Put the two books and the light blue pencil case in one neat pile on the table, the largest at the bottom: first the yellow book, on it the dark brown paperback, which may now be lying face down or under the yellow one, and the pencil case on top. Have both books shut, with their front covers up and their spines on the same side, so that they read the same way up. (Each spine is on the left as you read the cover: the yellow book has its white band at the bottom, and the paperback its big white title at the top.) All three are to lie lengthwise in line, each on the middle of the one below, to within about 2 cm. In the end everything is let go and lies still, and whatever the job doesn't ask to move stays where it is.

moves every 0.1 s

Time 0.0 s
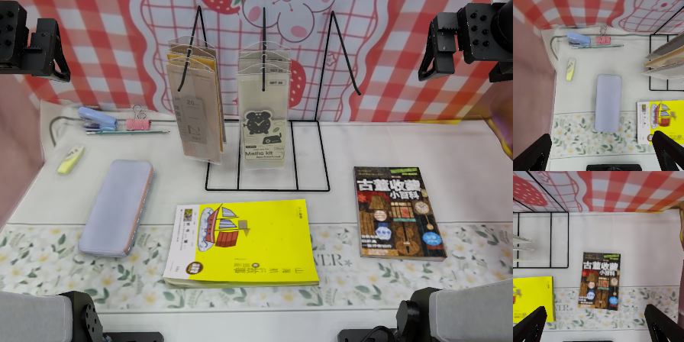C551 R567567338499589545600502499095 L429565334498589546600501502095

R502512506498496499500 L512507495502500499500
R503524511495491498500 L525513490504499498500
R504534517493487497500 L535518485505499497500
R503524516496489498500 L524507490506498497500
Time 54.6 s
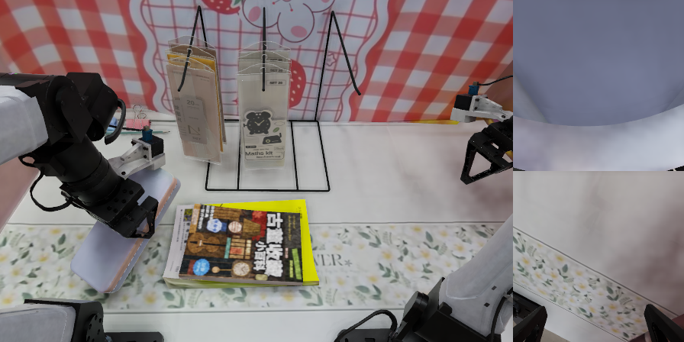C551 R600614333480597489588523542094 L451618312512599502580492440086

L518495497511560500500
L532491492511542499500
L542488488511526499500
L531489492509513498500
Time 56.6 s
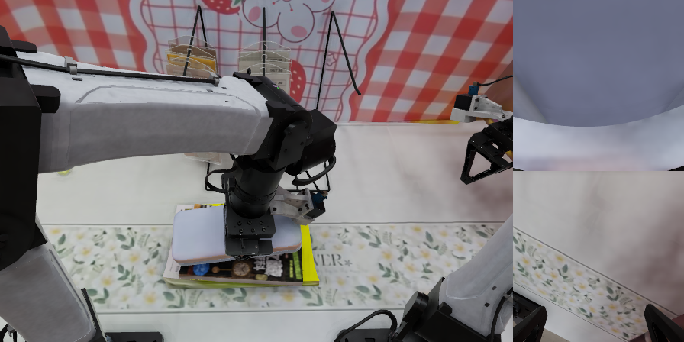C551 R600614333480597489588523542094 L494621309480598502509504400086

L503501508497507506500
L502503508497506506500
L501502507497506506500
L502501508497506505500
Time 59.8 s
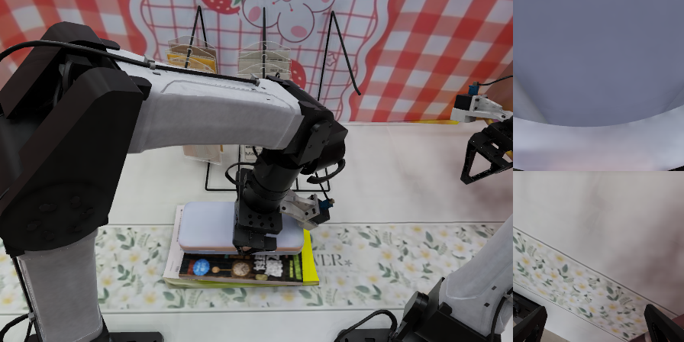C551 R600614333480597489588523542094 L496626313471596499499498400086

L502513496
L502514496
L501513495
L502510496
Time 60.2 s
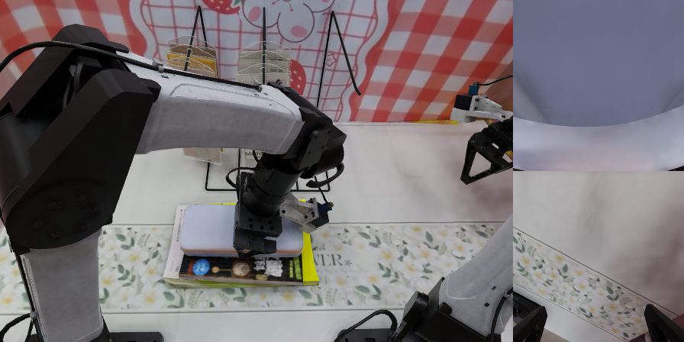C551 R600614333480597489588523542094 L496628313471596499499498400086

L502507496
L502506496
L501505495
L501505495
L501505495
L501505495
L501505495
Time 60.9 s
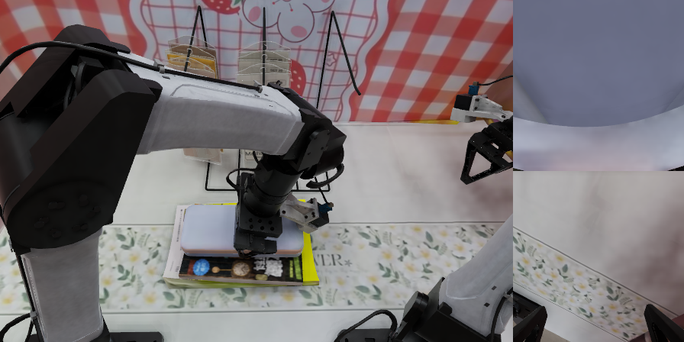C551 R600614333480597489588523542094 L496629313471596499499499400086

L501505495
L501504496
L501503498
hold
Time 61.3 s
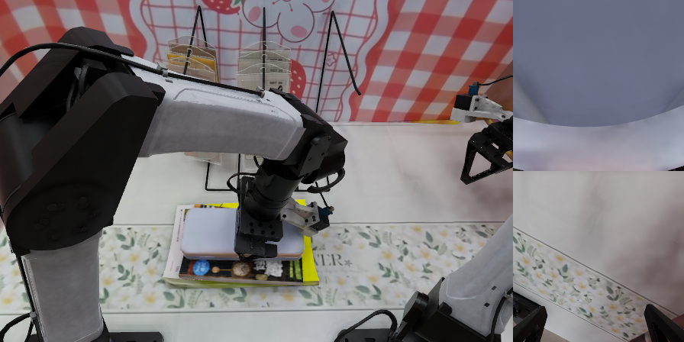C551 R600614333480597489588523542094 L497630312471596499499499400086

hold
hold
hold
L500500499500500500514
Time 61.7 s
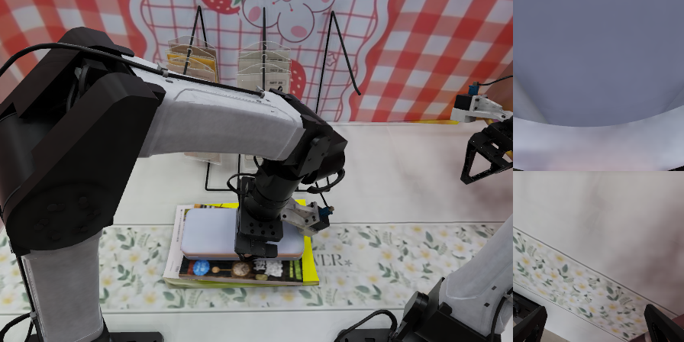C551 R600614333480597489588523542094 L497630312471596499499499400087

L500500499500500500509
L500500499500500500507
hold
hold
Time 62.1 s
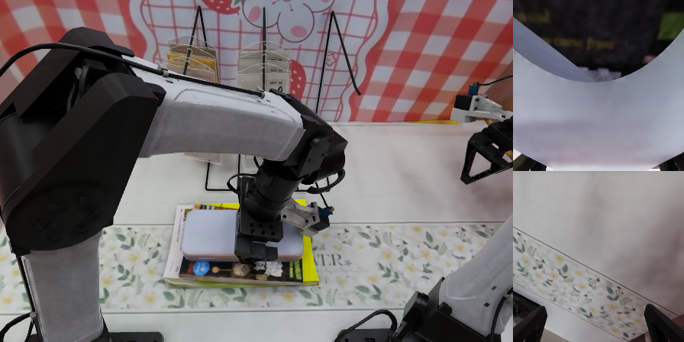C551 R600614333480597489588523542094 L497630312471596499499499400094

hold
L502493499
L504487500
L507477500
L510468502
L504464490
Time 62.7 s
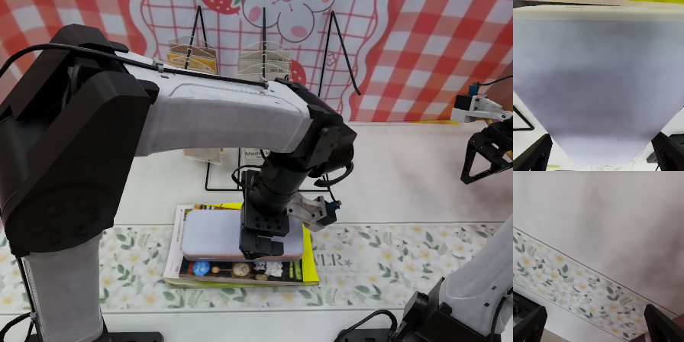C551 R600614333480597489588523542094 L499626312471596500499500400094

L495464477
L486463464
L483460460
L485471471
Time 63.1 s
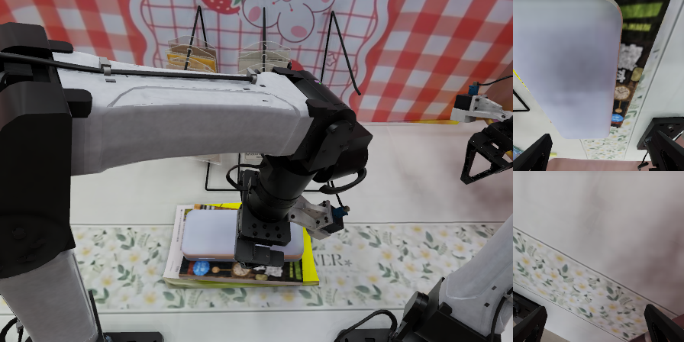C551 R600614333480597489588523542094 L497615303471596502497501400094

L489483483498498501500
L493494493498497501500
L495497496
L496497498
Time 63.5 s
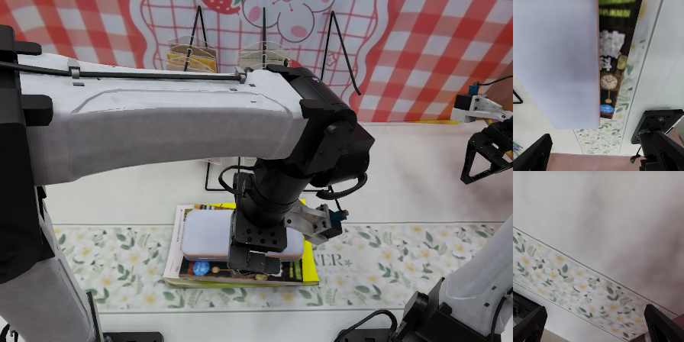C551 R600614333480597489588523542094 L496613301470596501498501400094

L497497498
L498496498
L498496498
L498497498
L498497498
L498497498
L498497498
L498497498
L498497499
L498497499
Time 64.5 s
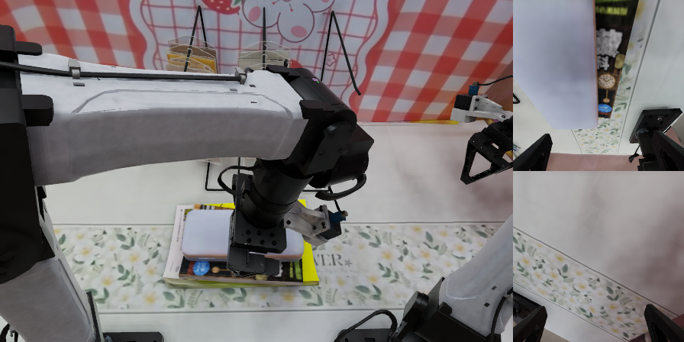C551 R600614333480597489588523542094 L495613300470595500498499400094

L499497500
L499497501
L499497501
L499497501
L499497501
L499497501
L499497501
L499497501
L500498501
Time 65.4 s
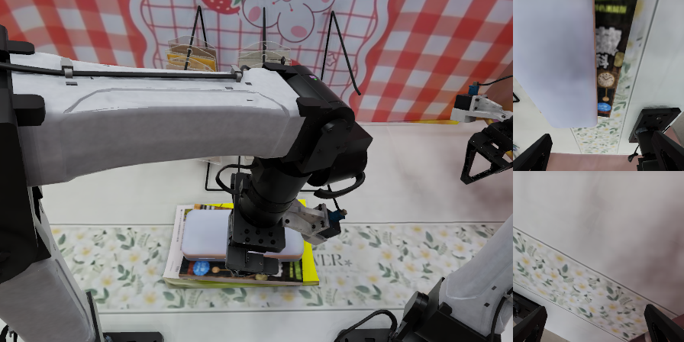C551 R600614333480597489588523542094 L495612300471596500499499400094

hold
hold
hold
hold
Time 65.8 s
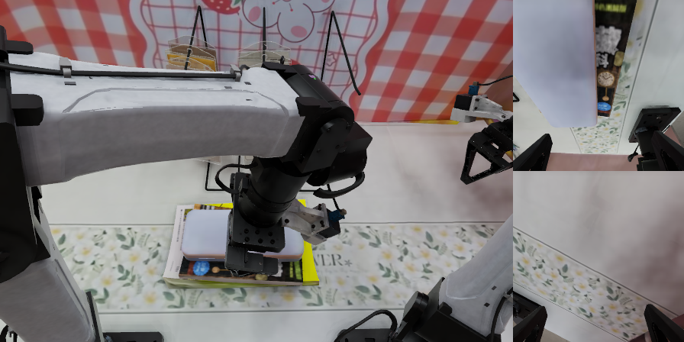C551 R600614333480597489588523542094 L495612300470596500499499400094

done
